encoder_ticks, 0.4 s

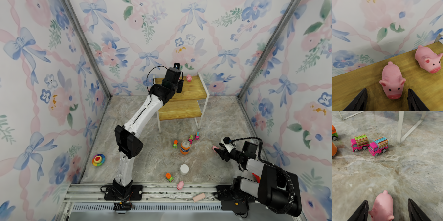R joints -21 69 10 8 -52 -44, 248 -258 41, 64 60 -48, 68 -73 -1, 53. L joints -35 119 132 -39 -18 -6, 512 20 357, 88 -24 -42, -27 -96 -3, 54. Camera -126 75 878, 63 0 -78, 0 -100 0
1814,2830,2165,2137,1454,1547,53,1655,3400,3555,1605,1848,1979,54

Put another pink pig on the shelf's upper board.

1836,2931,2134,2278,1462,1551,54,1631,3221,3424,1603,1880,1989,54
